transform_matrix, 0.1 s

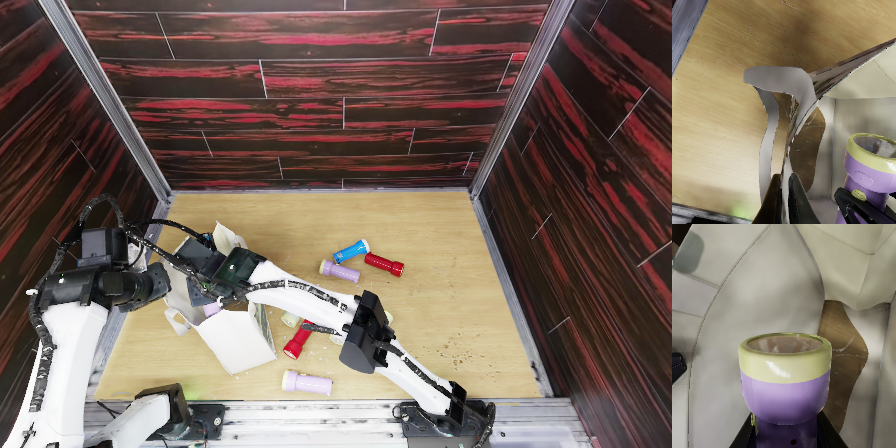R 239 239 206, 31 52 -80, 45 -82 -35, 35. L 233 325 235, 48 -3 -88, 36 -91 23, 4. Camera -119 -59 886, 63 0 -78, -1 -100 -1
right matrix: 0.836 0.454 0.309 0.239 0.253 -0.818 0.516 0.239 0.487 -0.353 -0.799 0.206; gripper: 0.035
left matrix: 0.800 0.360 0.480 0.233 0.424 -0.905 -0.028 0.325 0.425 0.226 -0.877 0.235; gripper: 0.004

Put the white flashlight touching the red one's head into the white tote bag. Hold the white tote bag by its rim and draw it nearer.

right matrix: 0.864 0.454 0.219 0.236 0.338 -0.844 0.417 0.231 0.374 -0.286 -0.882 0.150; gripper: 0.000
left matrix: 0.800 0.360 0.480 0.233 0.424 -0.905 -0.027 0.325 0.424 0.225 -0.877 0.235; gripper: 0.000
